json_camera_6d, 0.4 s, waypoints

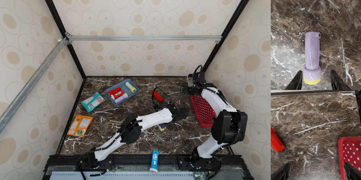R 384 11 905, 2 9 100, 100 3 -2, 93. L 184 218 850, -11 32 94, 83 -49 27, 46. Camera 879, 1 -63 -78
{"right": {"position": [0.384, 0.011, 0.905], "rotation": [0.036, -0.995, 0.090, 0.999, 0.034, -0.019], "gripper": 0.093}, "left": {"position": [0.184, 0.218, 0.850], "rotation": [-0.549, -0.809, 0.212, 0.829, -0.492, 0.267], "gripper": 0.046}}

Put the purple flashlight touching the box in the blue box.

{"right": {"position": [0.385, 0.011, 0.905], "rotation": [0.032, -0.996, 0.086, 0.999, 0.030, -0.021], "gripper": 0.093}, "left": {"position": [0.181, 0.228, 0.847], "rotation": [-0.528, -0.821, 0.217, 0.837, -0.462, 0.293], "gripper": 0.045}}
